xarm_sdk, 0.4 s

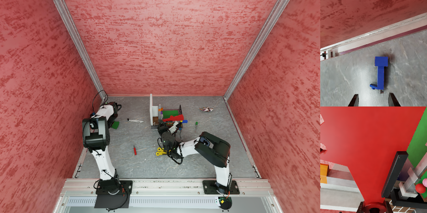R 360 35 147, 98 19 -7, -2 -26 -97, 26. L 324 454 88, -20 61 -77, 90 -19 -38, 35. Camera -126 56 892, 64 -1 -77, 0 -100 1
right.set_servo_cartesian([359.7, 35.0, 147.3, -94.3, -14.6, -77.7])
right.set_gripper_position(231)
left.set_servo_cartesian([324.0, 453.6, 88.4, -153.6, -30.9, 63.7])
left.set_gripper_position(311)

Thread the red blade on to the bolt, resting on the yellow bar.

right.set_servo_cartesian([375.4, 36.4, 145.0, -93.6, -14.1, -78.1])
right.set_gripper_position(0)
left.set_gripper_position(310)
